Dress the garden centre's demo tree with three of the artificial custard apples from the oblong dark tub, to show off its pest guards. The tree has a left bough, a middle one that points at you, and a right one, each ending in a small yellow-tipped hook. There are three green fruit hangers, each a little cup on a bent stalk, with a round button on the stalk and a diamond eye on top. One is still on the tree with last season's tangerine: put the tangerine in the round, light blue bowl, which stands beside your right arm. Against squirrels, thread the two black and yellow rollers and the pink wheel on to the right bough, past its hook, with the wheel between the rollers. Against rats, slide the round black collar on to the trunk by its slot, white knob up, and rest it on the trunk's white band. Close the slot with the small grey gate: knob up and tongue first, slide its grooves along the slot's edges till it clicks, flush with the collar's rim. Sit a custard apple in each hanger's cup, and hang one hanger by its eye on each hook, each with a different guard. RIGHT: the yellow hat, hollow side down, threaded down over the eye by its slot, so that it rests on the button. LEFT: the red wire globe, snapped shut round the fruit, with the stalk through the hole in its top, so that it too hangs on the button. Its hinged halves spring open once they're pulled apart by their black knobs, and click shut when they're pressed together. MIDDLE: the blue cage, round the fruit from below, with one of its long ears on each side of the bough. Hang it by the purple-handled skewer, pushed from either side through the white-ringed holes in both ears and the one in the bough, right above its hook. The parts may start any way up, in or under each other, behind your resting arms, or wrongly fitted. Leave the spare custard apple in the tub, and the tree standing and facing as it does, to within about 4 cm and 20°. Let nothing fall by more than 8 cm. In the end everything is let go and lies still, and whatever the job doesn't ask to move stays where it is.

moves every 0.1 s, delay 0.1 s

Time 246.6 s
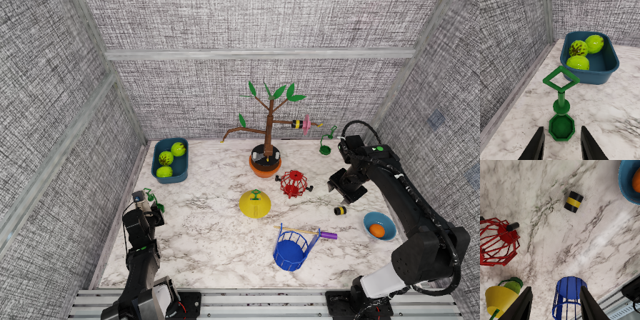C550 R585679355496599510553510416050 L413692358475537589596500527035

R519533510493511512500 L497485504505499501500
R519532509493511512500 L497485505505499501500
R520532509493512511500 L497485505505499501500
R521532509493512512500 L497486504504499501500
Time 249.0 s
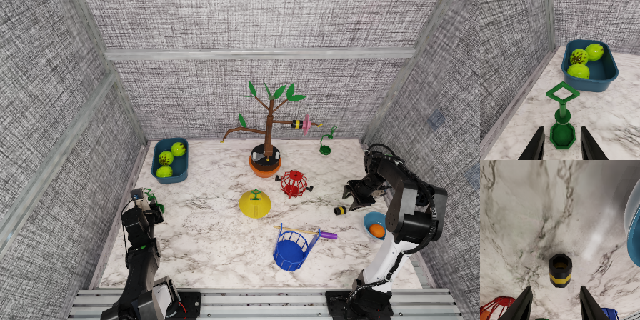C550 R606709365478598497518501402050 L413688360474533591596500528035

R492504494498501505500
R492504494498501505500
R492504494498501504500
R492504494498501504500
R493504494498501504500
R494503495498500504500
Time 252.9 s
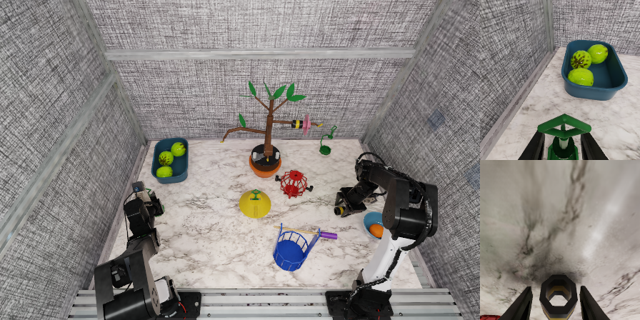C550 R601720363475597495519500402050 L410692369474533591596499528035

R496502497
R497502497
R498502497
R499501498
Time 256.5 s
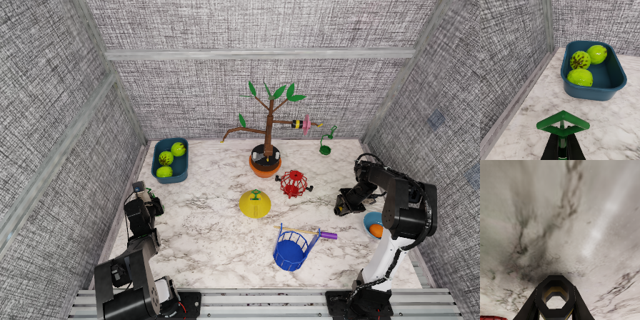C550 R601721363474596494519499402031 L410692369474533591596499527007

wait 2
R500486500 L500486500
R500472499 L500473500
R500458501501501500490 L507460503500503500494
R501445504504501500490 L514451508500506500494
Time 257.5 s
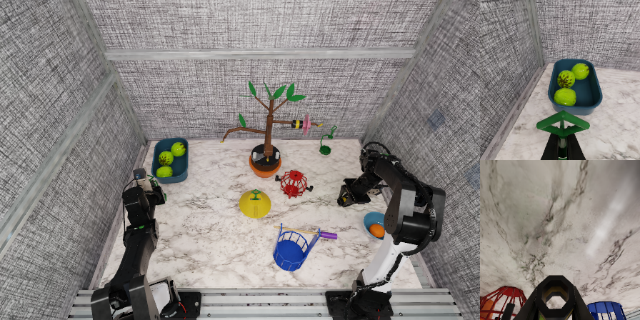C550 R601705367474597502517506402031 L420676374485530594599499516007

R502463518513503501490 L529489512497512500494
R502460522516504500490 L532485515499514500494
R503454528520504500490 L539482519499517501494
R503458526518504500490 L531485514500514501494
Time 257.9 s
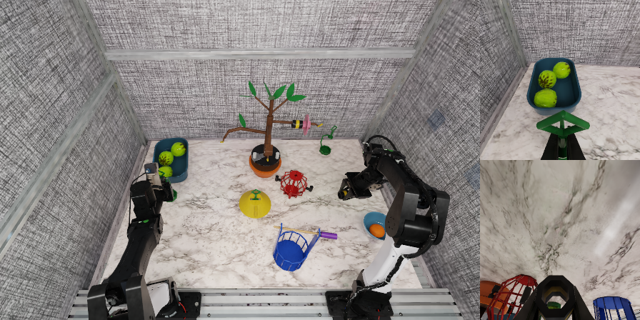C550 R600699371473596510514515402031 L430674378498532595600498503007

R504457529520504500490 L531485513500514501494
R504457531520504500490 L534484514500514501494
R505453534523505499490 L542481518500517502494
R505456529520504499490 L532483513500514502494
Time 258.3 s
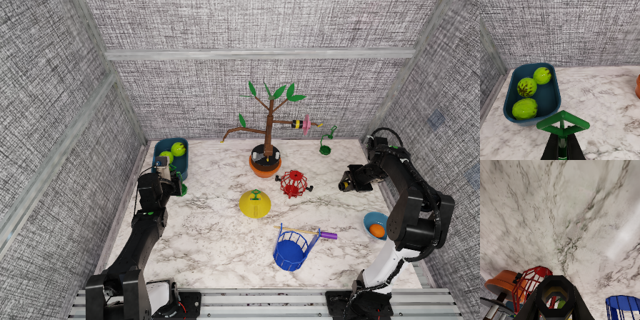C550 R600693378473594522511526404031 L441671382511532594599498489007

R505453530522504499490 L530484513500514502494
R505451533523504499490 L533484513500515502494
R505447537525504499490 L541482517500518502494
R505452531522503499490 L533484512500515501494
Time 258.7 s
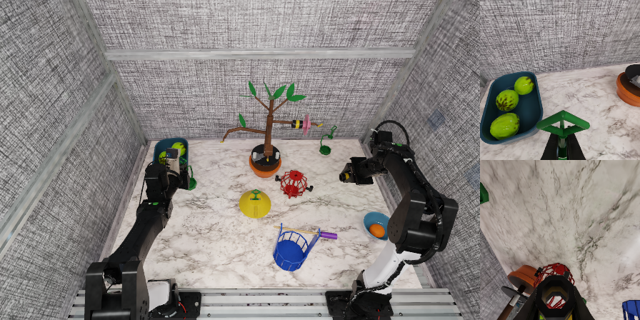C550 R601686385474590535507538408031 L450667387523532592597498476008

R505449531523504499490 L532484512501514501494
R505447532524504499490 L534484512500515501494
R505441536526504499490 L542482516500518502494
R505446530523503499490 L533484511501515502494
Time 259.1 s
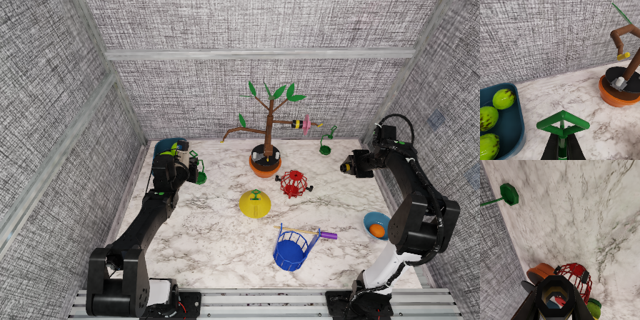C550 R602680392475585547503549413031 L461664392535532588593498464007

R505442532525504498490 L531488510501513502494
R504439534527504499490 L531491511500512501494
R504436536528504498490 L534491514500512501494
R503429539530504498490 L530494513500509501494
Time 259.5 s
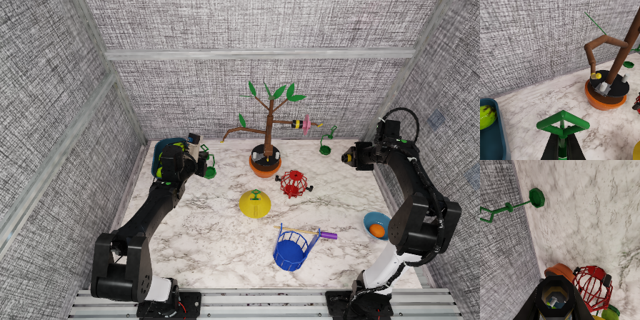C550 R603674399477577559499560420031 L470662396545532584589498454007

R502426540532504498490 L524497511501506501494
R502428538531504498490 L519498510501504501494
R492432536529504498490 L512495508502502501494
R483435533527504498490 L505490507503501501494
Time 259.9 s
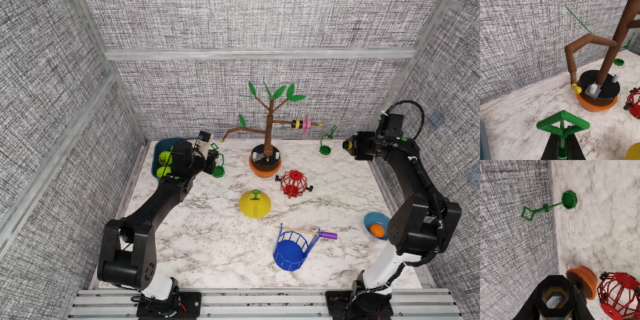C550 R603664408479565573496574432031 L477665398549534580586497449007

R482441528524503497490 L501486505504500501494
R481450521520503497490 L501485505504500501494
R486456515516504497490 L501486505504500501494
R487461512514504498490 L501486505504501500494
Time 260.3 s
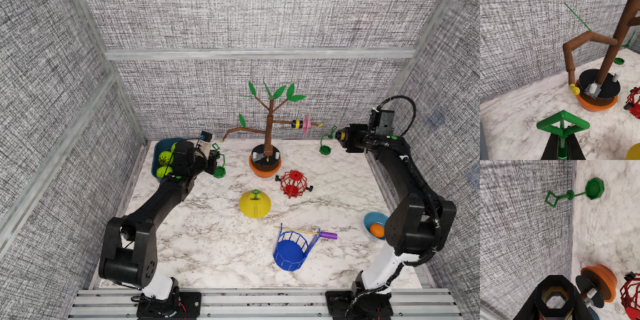C550 R595659413479559578496579439031 L477665399548534581586497449007

R489463510513503498490 L501486504504501500494
R492464509512503498490 L501486504504501500494
R494465508512503497490 L502487504503501500494
R495465508512503497490 L502487504503501500494
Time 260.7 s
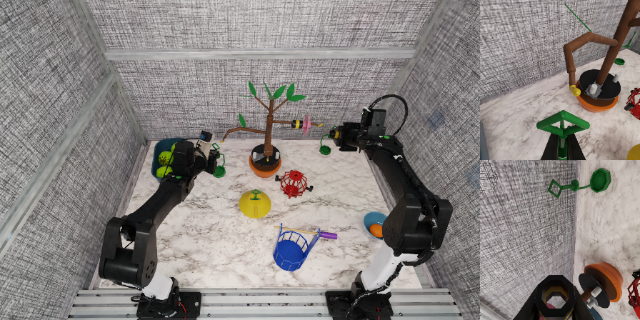C550 R590658414479558579496580440031 L477665399548534581586498450007

R494465508512503498490 L501487504503501500494
R495465508512502498490 L501487504503501501494
R495465508512502498490 L501487504503501501494
R498466508512502498490 L501488504503501500494
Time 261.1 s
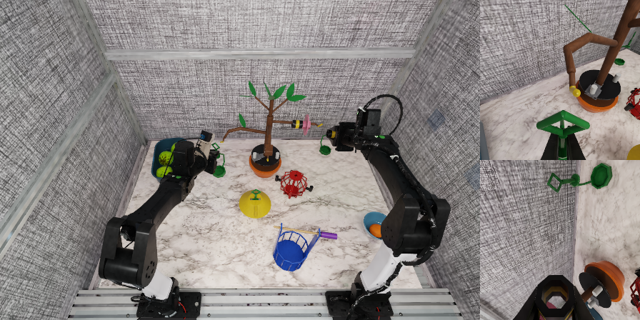C550 R587658415480558579496580440031 L477665399548534581586498450007

R500466508512502498490 L501489503503501501494
R502466508512502498490 L501490503
R503466507512502498490 L501489503
R502466507512502498490 L501490503
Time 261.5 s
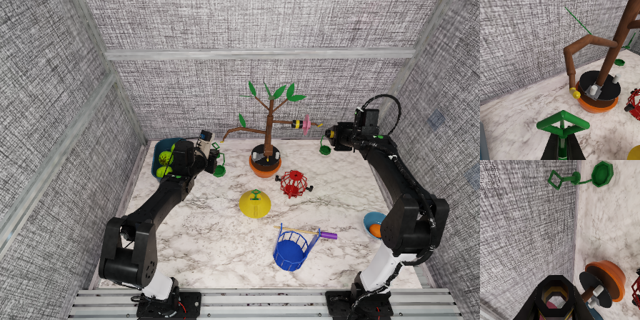C550 R586658415481557580496581441031 L477664399548533581586498450007

R502468506511501499490 L501490503
R501470505510501499490 L501490503
R501471504509501499490 L501490503
R501472504509501499490 L501489503503501501494
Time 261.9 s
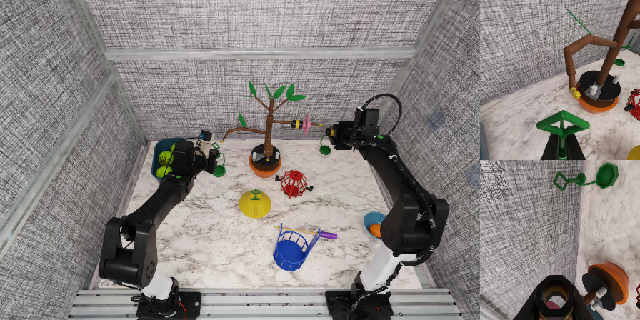C550 R586657416481556581496582443031 L477664399548533581586498449007

R501472503509501499490 L501490503
R501473503508501499490 L501493502
R501473503508501499490 L501497501
R501473503508501499490 L501498501
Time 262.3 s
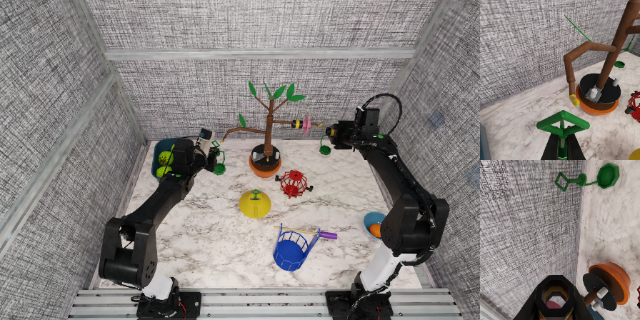C550 R586656416482555581495582443031 L477662400548532582586499449007

R501475503508500499490 L501498501
R501476502508500499490
R501478502507500499490
R501479501507500499490
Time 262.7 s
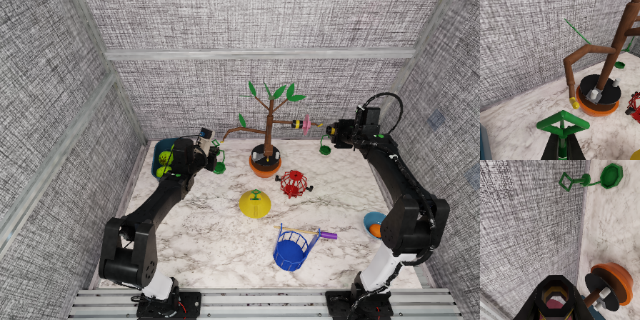C550 R586655416482554582495583444031 L477661400548531582586500449007

R500480501507500499490
R500480501507500499490
R501480501506500499490
R501481501506500499490 L500502499
R501481500506500499490
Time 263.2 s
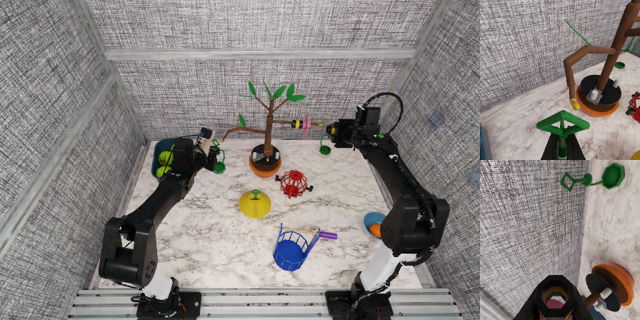C550 R586655417482554582495583445031 L477661400548532582586500449007

R500481500506500499490
R500481500506500499490
R501481500506500499490
R501481500506500499490
R499481501506500499490 L503502501
R497481501506500499490 L505502502
R497481501506500499490 L506503503
R496481501506500499490 L507502504
R496482501506501499490 L506500505
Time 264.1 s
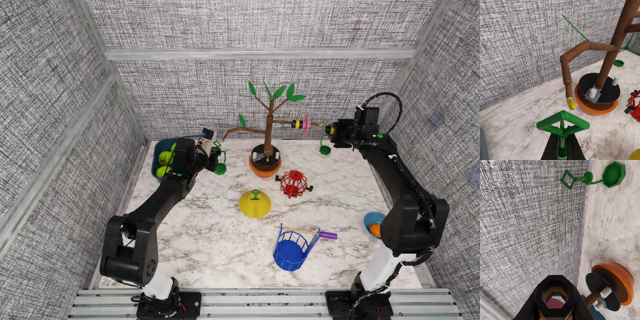C550 R585655417481554582496583445031 L479663400549533581585500448007

R497482502506501499490 L505498506
R499481502506501500490 L504498507
R501481501506501500490 L505498508
R502482501506501500490 L504497507502498499494
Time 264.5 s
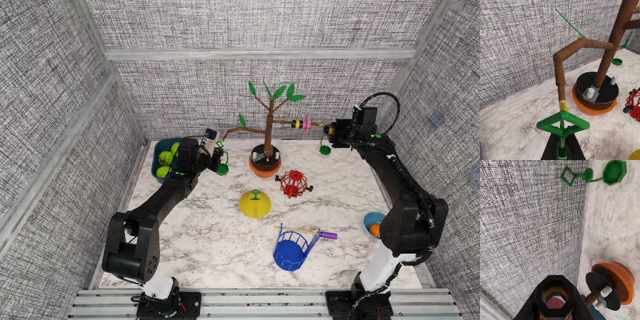C550 R584655417482554582496583445031 L481665401550534580585499447007

R502482501506501499490 L504496508502498498494
R502482501506501499490 L506497507502498498494
R502482501506501499490 L506498507502498498494
R501482501506500499490 L504498505
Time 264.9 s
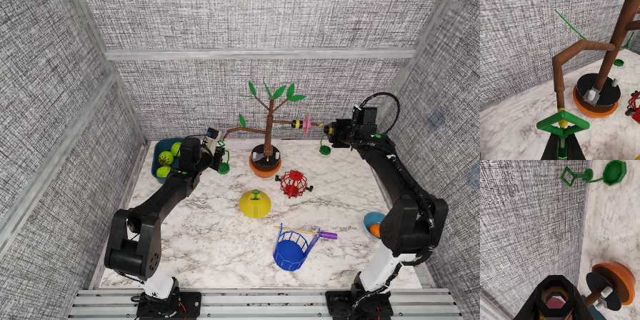C550 R584655417482554582496583445031 L482664402550533580585500447007

R501482501506500499490 L502498503
R501482501506500499490 L501498502
R501482501506500499490 L501498502
R501482501506500499490 L501498502
R501482501506500499490 L501498502
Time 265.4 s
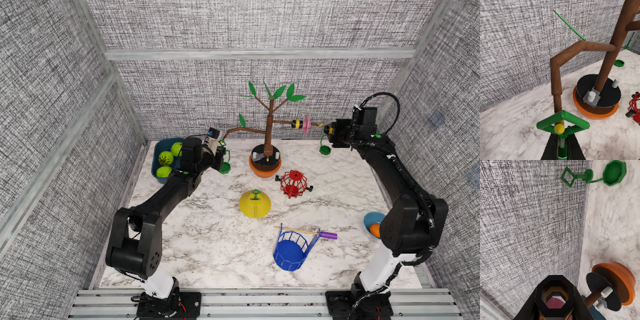C550 R584654417482554583496583445031 L483665403549533580585500448007

R501483501505500499490 L501498502
R501485500504500499490 L500498502
R501488500503500500490 L499498502
R501492499 L498498502
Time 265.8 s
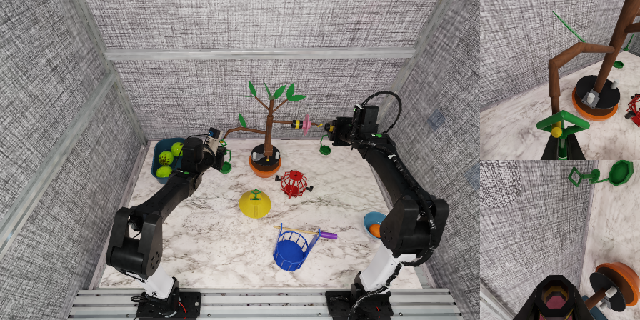C550 R584651417482551584496585448031 L483664403549532581585499448007

R501494499 L499499501
R501495499
R501495499
R501495499
R501495499
R501495499
R501495499
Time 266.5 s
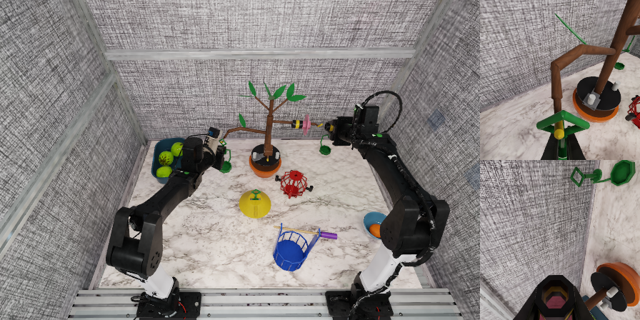C550 R584651417482551584496585448031 L483664403549532581586499449007

R501496500
R500496500
R500496500
R501497500
R501497499
R500497499
R500497499
R501497499
R499497500 L500503501
R497497500 L500506503
R497497500 L500507503
R495498500 L501508504500501500494
